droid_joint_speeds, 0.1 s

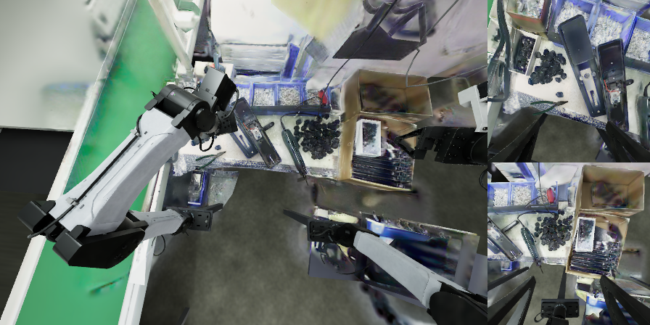R joints -12 77 98 -83 -6 -11, 281 -352 321, 49 1 -87, 1 -100 0, 95. L joints -27 95 90 -68 -15 -43, 344 182 205, 37 10 -92, 31 -95 2, 95. Camera 122 55 642, 23 5 -97, 8 -100 -3

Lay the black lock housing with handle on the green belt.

[0.00, 0.00, 0.00, 0.00, 0.00, 0.00, 0.00, -0.23, 0.45, 0.32, -0.01, -0.11, -0.46, 0.00]
